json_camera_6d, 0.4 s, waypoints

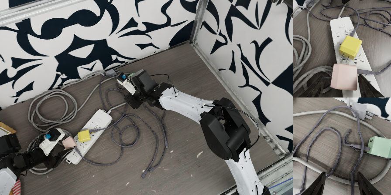R -71 -9 846, -50 2 86, 60 -71 37, 59. L -313 179 722, 53 -18 82, 69 65 -30, 65. Camera 776, -1 -47 -88
{"right": {"position": [-0.071, -0.009, 0.846], "rotation": [-0.623, -0.703, -0.344, 0.599, -0.711, 0.368], "gripper": 0.059}, "left": {"position": [-0.313, 0.179, 0.722], "rotation": [0.481, -0.736, -0.476, 0.695, 0.652, -0.305], "gripper": 0.065}}

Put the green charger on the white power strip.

{"right": {"position": [-0.069, -0.043, 0.818], "rotation": [-0.530, -0.753, -0.389, 0.684, -0.651, 0.329], "gripper": 0.060}, "left": {"position": [-0.325, 0.185, 0.682], "rotation": [0.442, -0.761, -0.475, 0.736, 0.610, -0.294], "gripper": 0.066}}
